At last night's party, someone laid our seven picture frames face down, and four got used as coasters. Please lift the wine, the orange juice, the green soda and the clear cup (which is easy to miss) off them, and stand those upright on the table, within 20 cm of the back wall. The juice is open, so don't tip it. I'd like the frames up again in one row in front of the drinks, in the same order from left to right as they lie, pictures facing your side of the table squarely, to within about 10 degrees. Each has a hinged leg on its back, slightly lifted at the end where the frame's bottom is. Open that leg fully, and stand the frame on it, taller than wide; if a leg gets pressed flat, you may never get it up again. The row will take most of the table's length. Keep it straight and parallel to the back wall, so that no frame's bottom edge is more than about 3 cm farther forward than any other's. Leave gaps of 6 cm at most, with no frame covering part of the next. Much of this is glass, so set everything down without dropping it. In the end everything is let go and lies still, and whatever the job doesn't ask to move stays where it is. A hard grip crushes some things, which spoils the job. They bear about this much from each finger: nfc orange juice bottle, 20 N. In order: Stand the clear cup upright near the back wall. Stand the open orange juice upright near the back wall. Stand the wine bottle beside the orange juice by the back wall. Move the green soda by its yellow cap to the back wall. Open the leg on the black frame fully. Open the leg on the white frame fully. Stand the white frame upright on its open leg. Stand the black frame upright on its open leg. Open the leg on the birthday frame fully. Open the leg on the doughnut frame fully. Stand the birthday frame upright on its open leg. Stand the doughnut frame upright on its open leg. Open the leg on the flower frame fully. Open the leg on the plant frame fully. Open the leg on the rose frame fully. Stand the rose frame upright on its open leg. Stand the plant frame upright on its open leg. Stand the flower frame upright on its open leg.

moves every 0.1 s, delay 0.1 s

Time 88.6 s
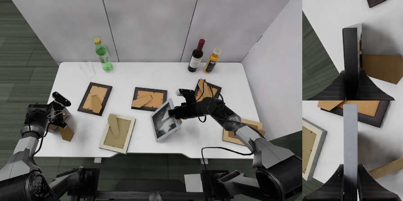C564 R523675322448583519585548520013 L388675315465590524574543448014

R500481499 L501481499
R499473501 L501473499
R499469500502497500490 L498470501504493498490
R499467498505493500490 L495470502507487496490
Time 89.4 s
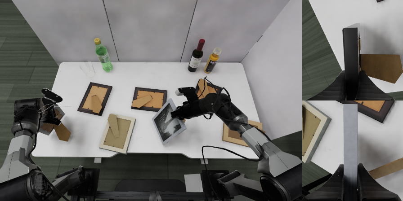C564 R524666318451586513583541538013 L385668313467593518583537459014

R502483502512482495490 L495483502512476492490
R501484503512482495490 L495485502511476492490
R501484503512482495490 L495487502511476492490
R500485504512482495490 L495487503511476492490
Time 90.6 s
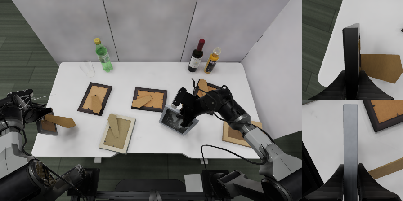C564 R527662316464593511540505591013 L379665311478596519592514537014

R500489503511481495490 L495489504510476491490
R500490503510481495490 L496488504510476491490
R500493503509481496490 L496488504510476492490
R500496503508482496490 L496489504510476492490
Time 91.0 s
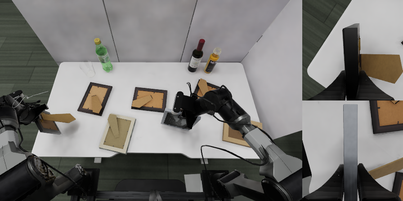C564 R528662315468594510518496598013 L377665311482596520580503559014

R500503503505484496490 L495489504509476492490
R500509503502487496490 L495489504509476492490
R499507503500492498490 L496489504509476491490
R499503503500497499490 L496490503509475491490
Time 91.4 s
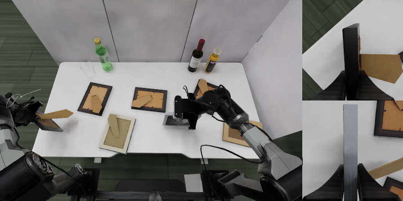C564 R528665315470595508500492600013 L375666311485597520563493577014

R498499502 L495491504509476491490
R498497502 L495492504508476491490
R498497503 L494493504508476492490
R498497503 L494494504507476491490
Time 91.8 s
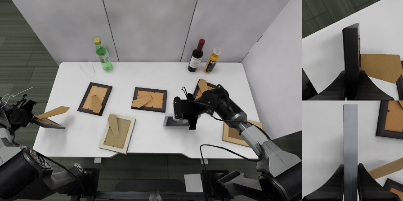C564 R528665315471595507499492600013 L372667310489597521541485590014

R498497502 L493496504507478492490
R498497502 L494497504506481493490
R498497503 L495496505505484495490
R499497502 L495495506505487496490
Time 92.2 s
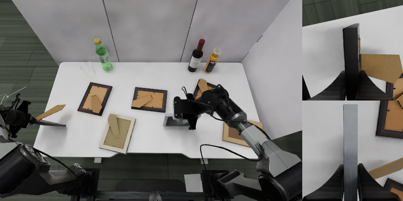C564 R528665315471595507500492600013 L370669310493597521522481596014

R499498502 L495495506505489497490
L495495506505491498490
L495495506504491498490
L496494507504493500490
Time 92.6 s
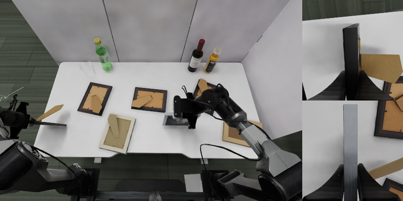C564 R528665316470595508500492600013 L369671309496598521511480597014

L497491508505495501490
L498489508505496501490
L498489508504497501490
L499489508504497501490
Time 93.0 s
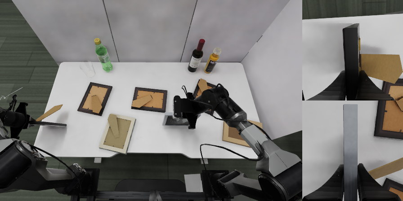C564 R528665316470595508500492600013 L368672309496598521508480598014

L499489508504497501490
L499490507504498501490
L500492505503499501490
L501495503
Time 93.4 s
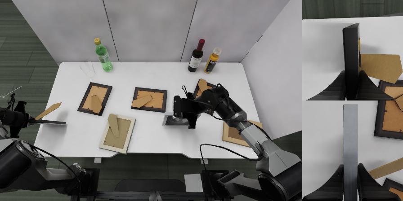C564 R528665316470595508500492600013 L368671311495597523506477597014

L501496501
L500497500
hold
hold
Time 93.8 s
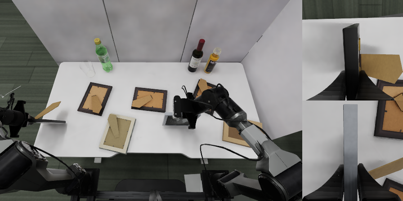C564 R528665316470595508500492600013 L368670311494597524506476597014

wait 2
R501507498500500502490 L500508497500501499490
R501514497500500504490 L499515494500501497490
R500518497500499503490 L499518495
R499515499 L499519496
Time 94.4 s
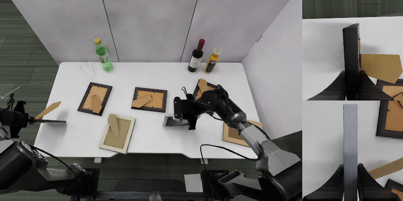C564 R529668314470595506499493600013 L368671311496597525506475597014

R498508500501500502514 L499516497499500498514
R499504501501501502505 L499512497498500499507
R499503500 L499509497
R500504499 L500510497
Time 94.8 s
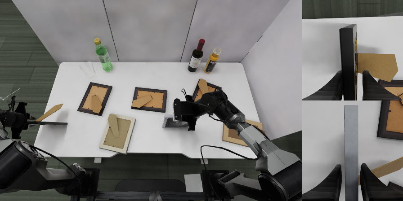C564 R528669315469595508499491600018 L368673311496596526506474596021

R500504498 L500510497
R500504498 L501510496
R501503498 L501509496
R501501508 L501505507498500497500
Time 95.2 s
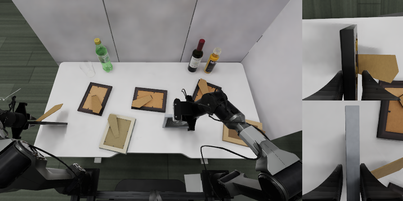C564 R528670315468594508500491600018 L368674311496597526506475597021

R500500517500500499500 L500501519499501497500
R499500526500500498506 L500497529500501497506
R499500530500500497506 L502496533500501497506
R501503529499500497508 L502497530500500497508
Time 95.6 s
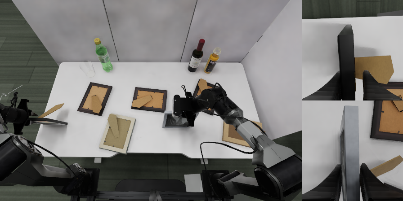C564 R527670322468594510501490600023 L367674319498597526506475597025

R502505528499499497505 L503499527499500498505
R502508526499499497507 L503501524499500498507
R502508524499499498505 L503501522499500499505
R503507517 L502501514
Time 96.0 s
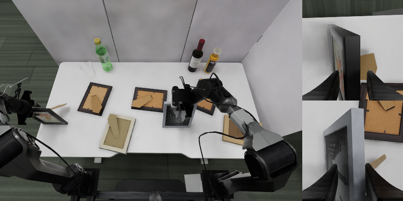C564 R528671331469594510502490600031 L367675327499597526505474596033

R502507513499498498513 L502501511499500499514
R501508511499498498513 L502502510499500499514
R501508510499499498507 L502502509499501499507
R501506508 L502501507
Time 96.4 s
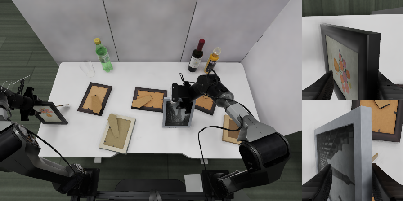C564 R528674335469595509501491600044 L368676331500597526505474597047

R501506507 L501501506
R501506507 L501501507
R501506508 L501502507
R501505509 L501502507
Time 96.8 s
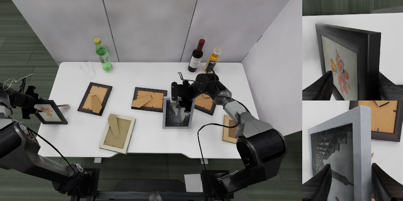C564 R528676337470595508501492600045 L368677334501597525505475597047

R501503508 L501501505
R501502506 L501499503
R501501504 L500498501
R500501503 L500498501
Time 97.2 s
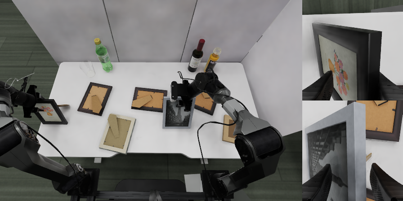C564 R528677338470595508501492600045 L368678335501597525505475597047

R500500503 L500498501
R500500503 L500498501
R501500502
hold
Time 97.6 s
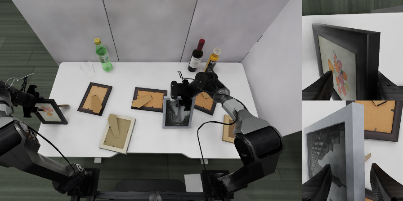C564 R528676339470595508501492600045 L368678335501597525506475597047

hold
hold
hold
R500489499502500500510 L501489500502500500510
R500478500505500500510 L501478500504500500510
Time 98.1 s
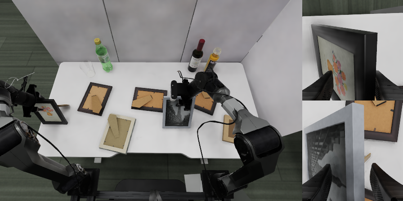C564 R528676340470595509500491600050 L368677335500597525506475597052

R500469500506500501511 L501468500506500500511
R499463499507500501506 L501461500508500500507
R503466503505507502505 L505471501506504502505
R508470508503513504500 L509484501503508504500
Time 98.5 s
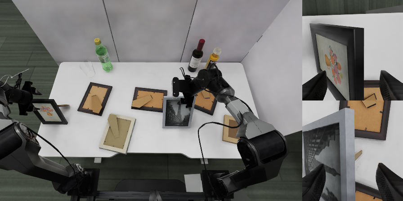C564 R529667341471594516501484599061 L369669335501596529507471595063

R512475514501519505500 L520495503499508504500
R516478517500521505500 L530500504496506503500
R518483520499523505505 L533503503495499501500
R519488520499523505505 L531505502496491500500
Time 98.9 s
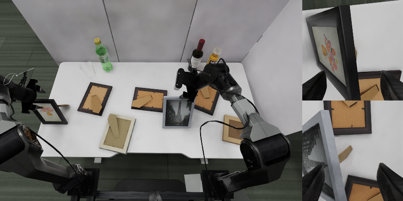C564 R534659347471593523523483596064 L377668337500597526514474596063

R519496521497524504505 L529506501497487499500
R520503522496524504500 L528507501497485498500
R521509522496524503500 L528510504498487499506
R522512522496524503500 L530512505497489500506
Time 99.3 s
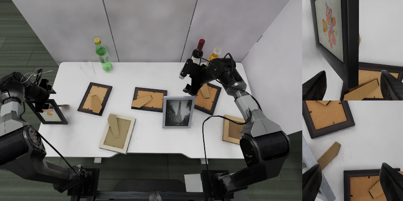C564 R540659353473593527545488588069 L386671337499598520502480598065

R522517524497524502505 L531516507497498502500
R522520525497524502505 L531518509496505503500
R523524525497523502500 L526518509496513503500
R524527524497523501500 L521519509495518503500
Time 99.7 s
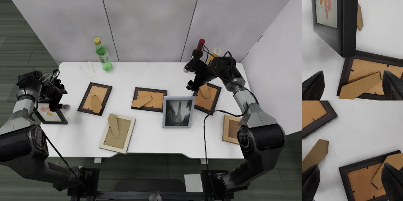C564 R549666360479594527566494574073 L397676339498599515501485599069

R517518517499516501500 L512514505497513502500
R517519515499516501500 L509512505498515502500
R519522516498517501500 L509511506498517503500
R516519513498515501500 L507510504498515502500
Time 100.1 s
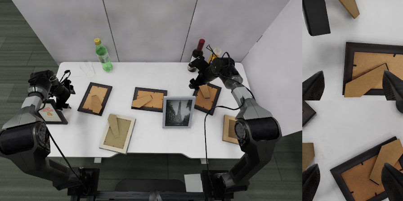C564 R556675365484595526580497560073 L402680341498599511517489598069

R519522513498516500507 L507510505498516502505
R521524514499517500507 L507510506498517502505
R518520513500515500500 L506509506499515502500
R521522514500515500500 L506508507499516502500
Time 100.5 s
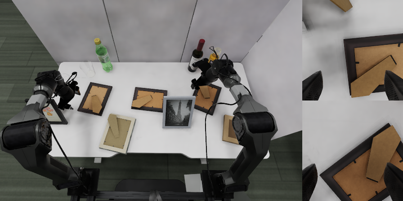C564 R563684368489597524589499545079 L405684341498600508534493594073

R523525514499517500500 L507507507499517502500
R520522513500515500500 L506506507500516502500
R522524515500516499500 L506507507500517502500
R523525517501516499500 L506508508500519502500
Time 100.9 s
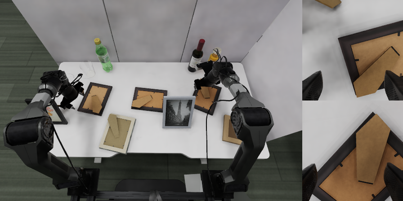C564 R570693370494597522595499530079 L408686342498600506549496587073

R519519515502513499500 L505507507500516501500
R511510510502508500500 L506507508499517501505
R504501507503504500500 L508508509499520501505
R501496506503502500505 L510509509499523501500
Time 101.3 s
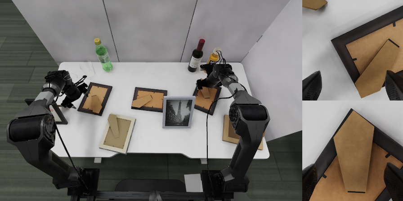C564 R576700373498598521598498518079 L410689343498600504567498575077

R500496505503501500500 L510510508499524501500
R500496504 L511511509499524501500
R499497504 L511511510499524501500
R499497503 L513512510499525500500
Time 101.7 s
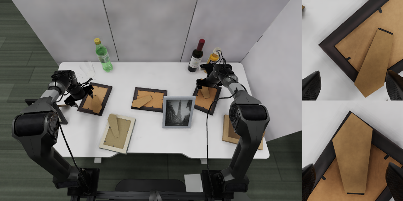C564 R576699374498597522598498517084 L414693344499600501584501555077

R500498501 L513512509499524500500
L509508508500517500500
L510506507501510499505
L510506506501506499505
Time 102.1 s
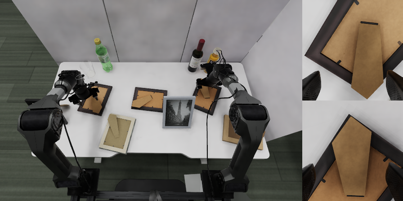C564 R577699375498597524599498517084 L417696345499600498593502537078

L510506506501504498500
L509506506501504498500
L509505506501504498500
L510504505502503498500
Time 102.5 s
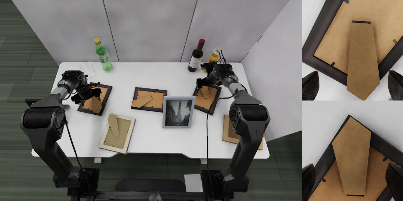C564 R577699374498597524599498517084 L419698346499600497595502532081

L510504505502503498500
L509504505501502498500
L506503503
L504502503
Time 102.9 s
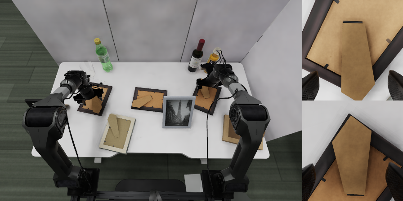C564 R577699374498597524599498517084 L422699346500600497595501530081

L503500502
L503500502
L503500502
L503500502
L502500502
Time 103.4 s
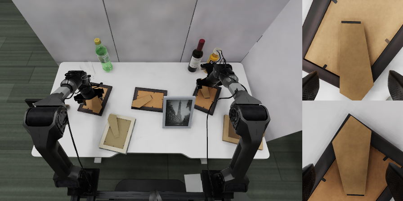C564 R577699374498597524599498517084 L422699347500600497595500530081

L501500502
hold
hold
hold
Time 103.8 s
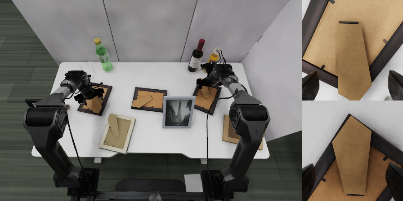C564 R577699374498597524599498517084 L423699347501600498596500529081

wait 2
R501505501 L500503500503500501500
R502510501499500500500 L500505499505500502500
R502514501 L501507498506500502500
R502518501 L500505497507500503500
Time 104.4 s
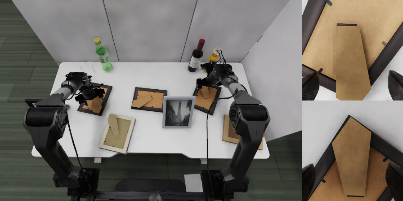C564 R577700375498597524599498517084 L423702347501600501596499529081

R502520501 L499504498507499504500
R501520501 L498503499507499504500
R501518501 L498507500505499503500
R501516501 L497511500503500502500
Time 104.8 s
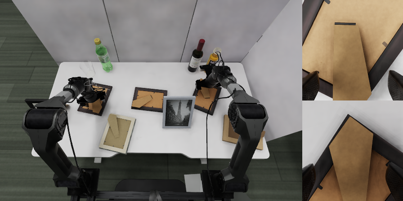C564 R577704375498597524599498517084 L423704347498600508596499530081

R501513501 L497512500
R501512501 L497513499
R501510501 L497512497
R501509501 L497510497
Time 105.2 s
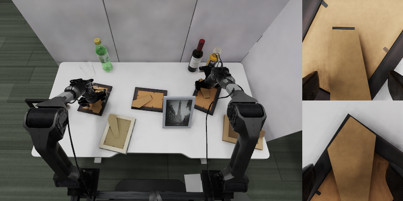C564 R577706376498597524599498517084 L423707348498599511596498529081

R501507501499501500482 L497506496499500501483
R502505501499501500482 L497504496499499501483
R501504501499500500491 L497503496499499501491
R501504501 L498503496
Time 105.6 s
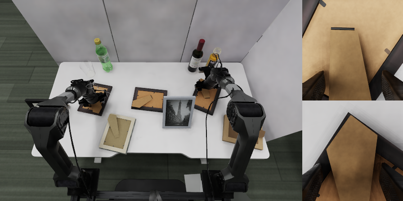C564 R577708376498597523599498517067 L423708348498599511596498529065

R501504501 L497503496
R501503501 L497503496
R501501501500501500460 L498502496499500501460
R501500500500501500460 L498501498499500501460
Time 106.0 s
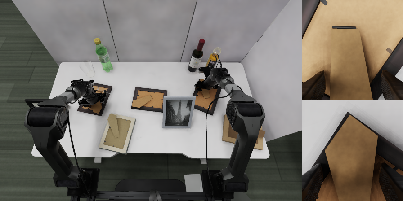C564 R577708376498597523599498517059 L423709348498599510596499530058

R501500500500500500460 L499501498500500500460
R500501499499500500460 L500501499500500500460
R500501499499500500460 L500501498500500500460
R500501499500500500460 L500501499500500500460
